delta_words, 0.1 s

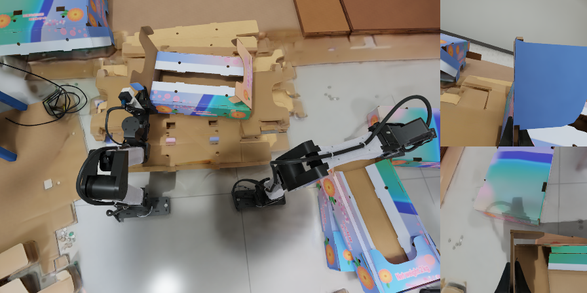R 602 764 323, 63 70 33, 22 25 -94, 3. L -261 789 529, 2 -14 99, 95 -30 -6, 3. Camera 1017, 3 93 36, 100 -3 0

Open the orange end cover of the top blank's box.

R right 2 up 6 away 9 tipnear 9 cw 2 tipright 4 close 3 L tipaway 0 close 3
